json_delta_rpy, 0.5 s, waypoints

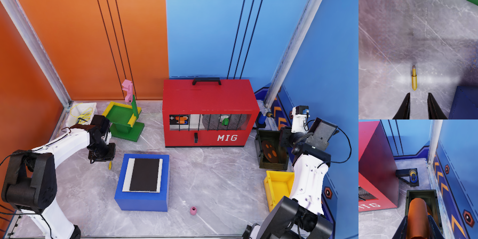R 356 -470 245, 85 -8 -52, -9 -100 -1, 27. L 341 245 61, 15 -4 -99, 5 -100 5, 24. Camera -127 -58 873, 65 -1 -76, -1 -100 0

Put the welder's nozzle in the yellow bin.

{"right": {"position": {"x": -79.2, "y": -10.1, "z": -53.8}, "rotation": {"roll": 3.9, "pitch": 14.6, "yaw": -16.8}, "grip": 0.17}, "left": {"position": {"x": 8.1, "y": 5.0, "z": -0.4}, "rotation": {"roll": 2.7, "pitch": -1.4, "yaw": 0.5}}}
